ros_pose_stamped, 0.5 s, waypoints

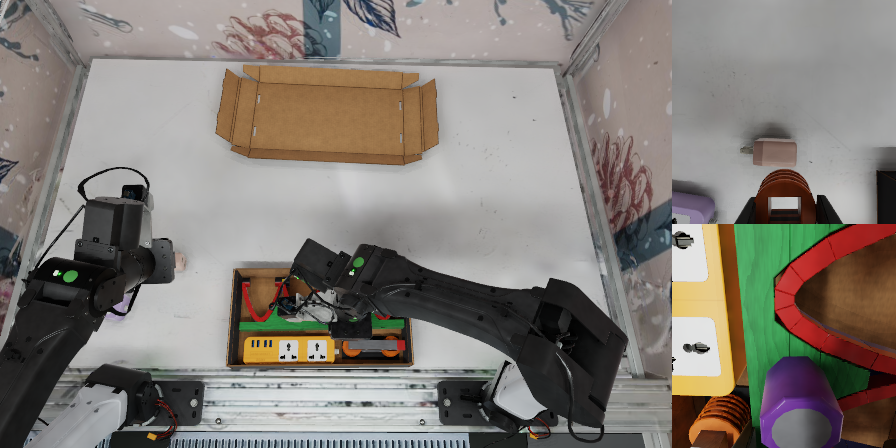R 138 -36 52, -4 10 -99, 100 2 -4, 29. L 232 276 126, 49 2 -87, 4 -100 0, 33. Camera -12 -4 847, 38 -2 -92, 0 -100 2
right_pose: {position: {x: 0.1383, y: -0.0359, z: 0.0518}, orientation: {x: -0.699, y: -0.713, z: -0.021, w: 0.051}}
right_gripper: {position: 0.0286}
left_pose: {position: {x: 0.2324, y: 0.2761, z: 0.1265}, orientation: {x: -0.968, y: -0.019, z: -0.252, w: 0.007}}
left_gripper: {position: 0.0333}

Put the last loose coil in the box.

right_pose: {position: {x: 0.1373, y: -0.0373, z: 0.0312}, orientation: {x: -0.700, y: -0.712, z: -0.009, w: 0.048}}
right_gripper: {position: 0.0000}
left_pose: {position: {x: 0.2243, y: 0.2657, z: 0.1330}, orientation: {x: -0.966, y: 0.003, z: -0.259, w: 0.004}}
left_gripper: {position: 0.0000}
